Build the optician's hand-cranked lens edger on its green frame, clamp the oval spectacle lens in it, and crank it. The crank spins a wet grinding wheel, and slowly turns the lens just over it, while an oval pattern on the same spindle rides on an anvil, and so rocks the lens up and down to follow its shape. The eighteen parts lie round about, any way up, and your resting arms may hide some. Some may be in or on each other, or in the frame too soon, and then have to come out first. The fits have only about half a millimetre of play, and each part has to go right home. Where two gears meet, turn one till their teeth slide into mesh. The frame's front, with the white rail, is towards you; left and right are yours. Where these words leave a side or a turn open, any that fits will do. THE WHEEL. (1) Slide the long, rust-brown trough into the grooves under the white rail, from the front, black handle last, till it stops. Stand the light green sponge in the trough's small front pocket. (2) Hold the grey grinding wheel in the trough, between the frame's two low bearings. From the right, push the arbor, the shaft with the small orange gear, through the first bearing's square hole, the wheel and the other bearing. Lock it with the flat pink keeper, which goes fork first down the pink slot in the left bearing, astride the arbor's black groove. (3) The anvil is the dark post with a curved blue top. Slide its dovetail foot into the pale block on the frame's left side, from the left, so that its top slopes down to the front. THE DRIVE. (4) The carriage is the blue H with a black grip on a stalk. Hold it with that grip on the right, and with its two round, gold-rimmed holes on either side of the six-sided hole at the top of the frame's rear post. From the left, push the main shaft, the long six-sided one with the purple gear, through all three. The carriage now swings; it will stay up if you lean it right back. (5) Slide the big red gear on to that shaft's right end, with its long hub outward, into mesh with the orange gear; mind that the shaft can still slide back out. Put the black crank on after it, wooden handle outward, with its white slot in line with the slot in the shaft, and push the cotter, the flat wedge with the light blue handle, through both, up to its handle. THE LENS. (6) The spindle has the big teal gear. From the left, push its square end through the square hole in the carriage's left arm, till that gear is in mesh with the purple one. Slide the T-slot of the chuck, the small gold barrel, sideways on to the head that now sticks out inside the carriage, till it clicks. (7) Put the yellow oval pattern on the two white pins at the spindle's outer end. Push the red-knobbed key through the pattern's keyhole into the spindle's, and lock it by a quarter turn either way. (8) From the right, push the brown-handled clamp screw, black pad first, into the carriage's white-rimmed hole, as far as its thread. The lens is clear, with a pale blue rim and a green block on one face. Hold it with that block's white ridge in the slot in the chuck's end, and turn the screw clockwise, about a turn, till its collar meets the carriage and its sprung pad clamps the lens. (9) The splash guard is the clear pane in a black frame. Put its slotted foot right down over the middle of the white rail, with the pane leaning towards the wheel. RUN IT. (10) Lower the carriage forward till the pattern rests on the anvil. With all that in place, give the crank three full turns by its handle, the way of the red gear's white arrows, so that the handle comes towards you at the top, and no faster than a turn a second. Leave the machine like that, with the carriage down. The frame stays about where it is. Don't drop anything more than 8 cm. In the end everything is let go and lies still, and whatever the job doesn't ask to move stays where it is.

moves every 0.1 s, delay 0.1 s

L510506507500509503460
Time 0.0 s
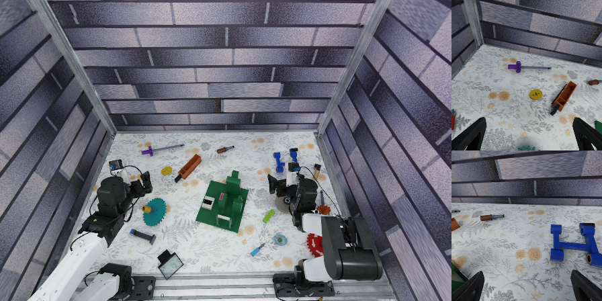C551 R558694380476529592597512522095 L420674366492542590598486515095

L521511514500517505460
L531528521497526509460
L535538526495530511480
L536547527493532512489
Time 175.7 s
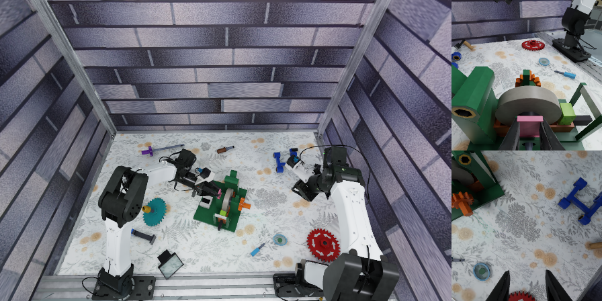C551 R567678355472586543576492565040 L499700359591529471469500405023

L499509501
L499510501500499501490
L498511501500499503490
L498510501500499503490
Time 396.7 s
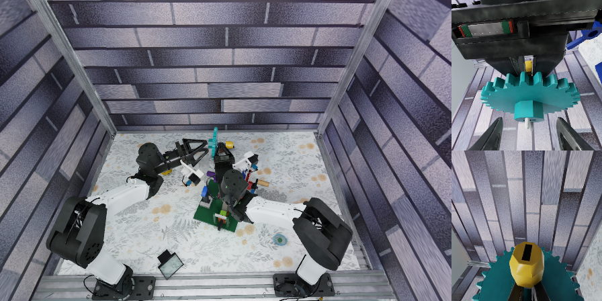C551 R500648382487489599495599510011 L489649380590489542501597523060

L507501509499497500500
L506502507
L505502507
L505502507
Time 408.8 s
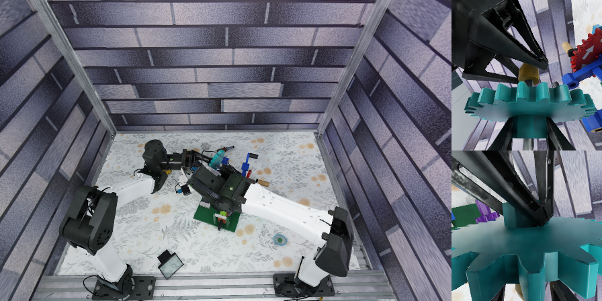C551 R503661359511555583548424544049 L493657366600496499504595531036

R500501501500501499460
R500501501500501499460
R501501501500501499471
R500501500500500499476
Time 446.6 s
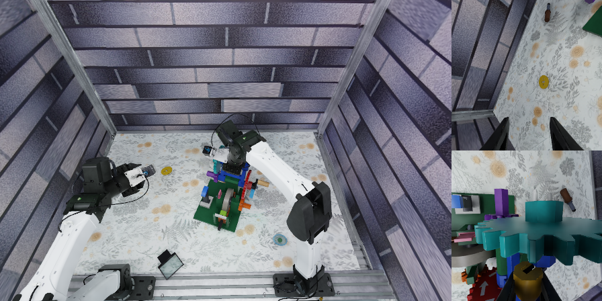C551 R507677377487591538532467589026 L429668366525556579539569439046

R498500501
R498500501502500500490
R498500501
hold
hold
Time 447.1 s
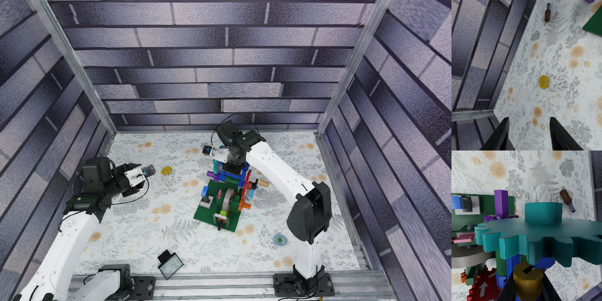C551 R507678377487591539532467589026 L429668366525556579539569439046

hold
hold
hold
hold
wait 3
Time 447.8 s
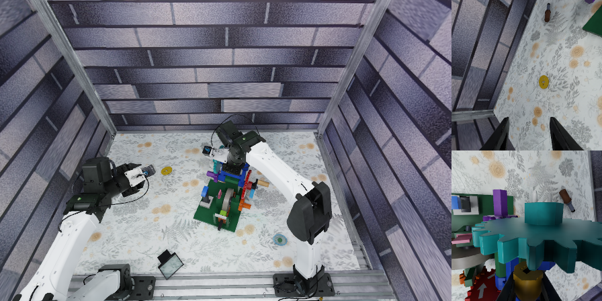C551 R507678377487591539532466589026 L429668366525556579539569439046

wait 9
R500499501
hold
R501499502
R501500502
R501500503501501501490
R501500503
R502500503
R502500504
R502500504
R502501504
R501501504
R500501504
R501501504
R501501505
R501502505
R501502505
R501502505
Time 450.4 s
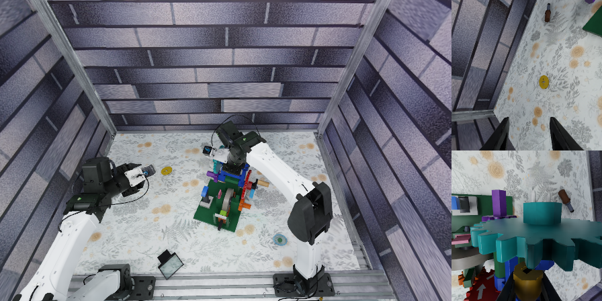C551 R507678378487591540533466588026 L429668366525556579539569439046

R501503505
R501503505
R501503506
R501504507
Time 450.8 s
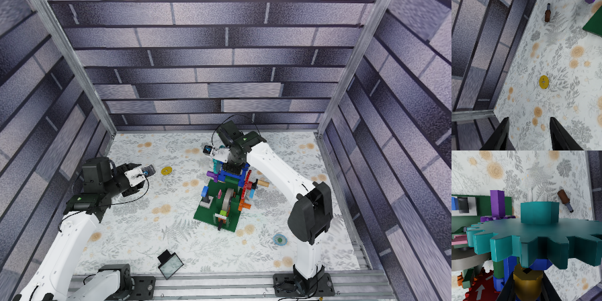C551 R507678378486591540533466588026 L429668366525556579539569439046

R502504508
R502504508
R502505509
R502505510
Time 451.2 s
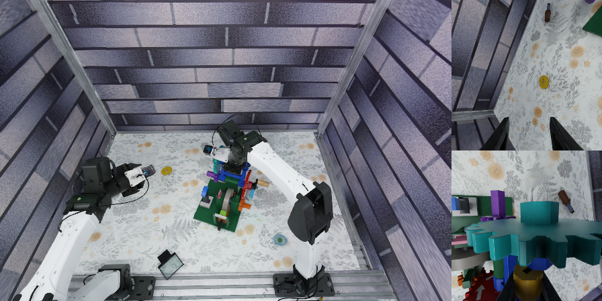C551 R507678378485591539533467589026 L429668366525556579539569439046

R502506510
R502506511
R502506510
R502506511
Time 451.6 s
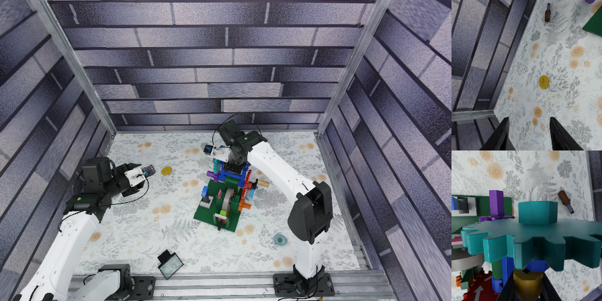C551 R507678379485591539532467589026 L429668366525556579539569439046

R502506511
R502506511
R502506511
R502506511
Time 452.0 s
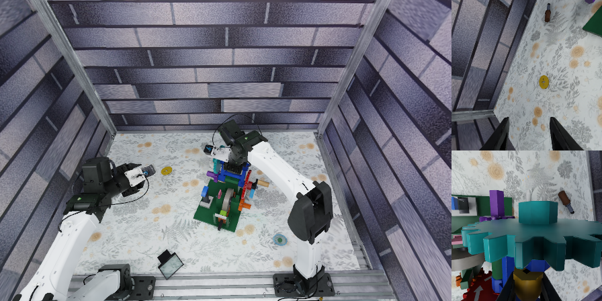C551 R507678379485591539532467589026 L429668366525556579539569439046

R502504509
R500501503
hold
hold
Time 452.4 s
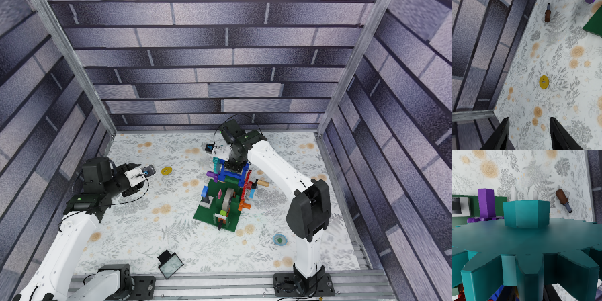C551 R508680381486591540533466588026 L429668366525556579539569439046

R500499501
R501500503501499500490
R502500505
R502500506
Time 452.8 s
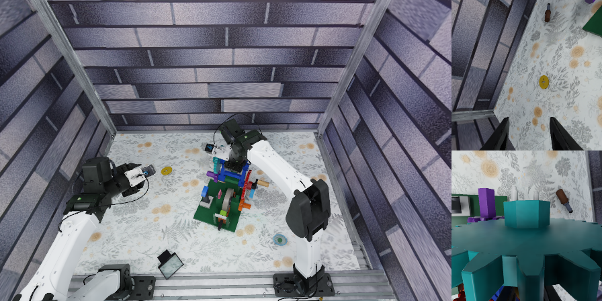C551 R508680381486591540532466589026 L429668366525556579539569439046

R504501508
R505501509502502500490
R505501509
R505501509502502500490
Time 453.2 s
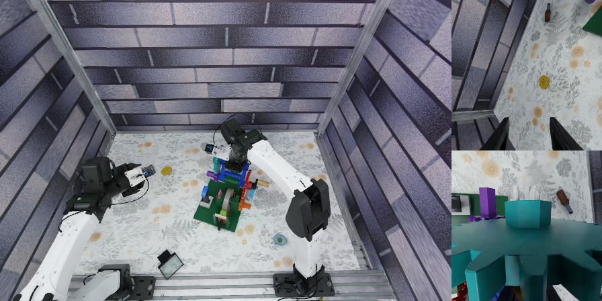C551 R508680381486591539531467589026 L429668366525556579539569439046

R505501509502502500490
R505501509502502500490
R505501509502502500490
R505501509502502500490
R505501509502502500490
R505501509502502500490
R503501505501501501490
R501500502501500502490
R500500501500499502490
R501500502500501502490
R502500504500503502490
R503500505501503502490
R503500505501504502490
R502500505502503501490
R501500505502503500490
R501501505502501500490
R501501504503500500490
R501501504502500500490
R502502503501499500490
R503502505
R503501506500500501490
R503501506501501501490
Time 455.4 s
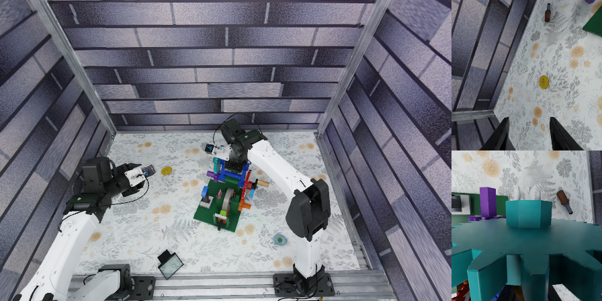C551 R508680381485591539530467589026 L429668366525556579539569439046

R502501506501503501490
R502501506502503500490
R502501506502503500490
R503501506502503500490
R503501506502503500490
R500500500500500500490
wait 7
R500500500500500500522
R500500500500500500522
